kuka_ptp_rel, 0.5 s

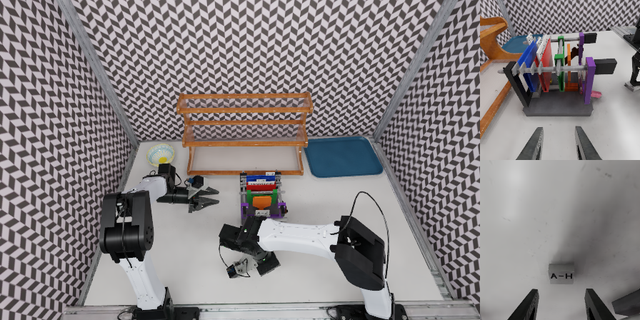R joints 67 117 86 -70 10 -46, 157 -5 44, 8 -22 -97, 91 40 -2, 48. L joints 3 109 67 -42 74 89, 351 163 121, 8 -96 -27, -99 -6 -8, 33. Camera -104 64 875, 64 1 -77, -1 -100 -2

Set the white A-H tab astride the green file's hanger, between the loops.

R: PTP_REL {A1 -0.06, A2 0.33, A3 0.35, A4 -0.42, A5 -0.07, A6 0.37}
